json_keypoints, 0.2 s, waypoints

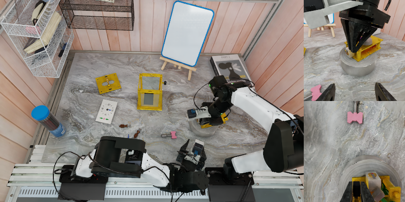R 212 -199 102, -6 30 -95, 98 18 0, 9. L 107 -156 105, 90 -41 -16, -41 -91 0, 56. Camera -151 41 839, 54 -2 -84, 1 -100 2
{"right": {"points": [218.9, -234.8, 216.5, 197.8, -201.7, 102.2, 226.4, -196.4, 102.1]}, "left": {"points": [-1.1, -107.0, 124.1, 91.2, -190.4, 104.6, 122.5, -120.8, 104.6]}}

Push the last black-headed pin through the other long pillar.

{"right": {"points": [220.7, -234.6, 217.0, 193.4, -201.8, 102.9, 234.6, -194.2, 102.9]}, "left": {"points": [-1.1, -106.9, 124.2, 91.3, -190.4, 104.7, 122.7, -120.3, 104.8]}}
